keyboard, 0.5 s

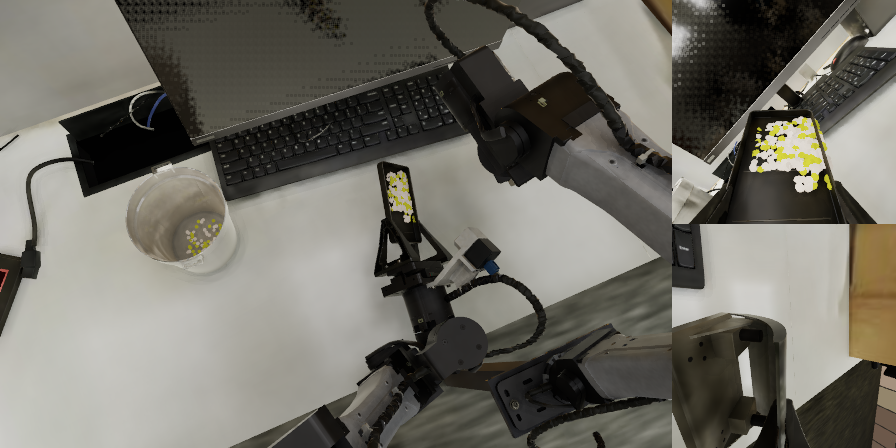R 267 593 296, 51 74 44, 73 -64 23, 4. L 94 658 190, -26 1 97, 66 73 17, 68. Camera 761, 0 96 29, 100 0 0

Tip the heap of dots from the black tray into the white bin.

R> d51 f17 w6 i4 q12 l7 x4 L> a62 r32 s6 k1 e1 l8 x7
